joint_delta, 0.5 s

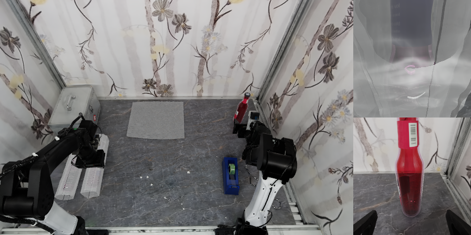R joints -18 118 47 61 -17 -2, 502 -408 93, 98 0 -19, 0 -100 -2, 94. L joints -2 93 61 -58 2 -6, 274 294 66, 0 -2 -100, 5 -100 2, 54. Camera -120 -48 891, 63 -1 -78, -1 -100 1

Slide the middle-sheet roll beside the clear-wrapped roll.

L539537433598492564514
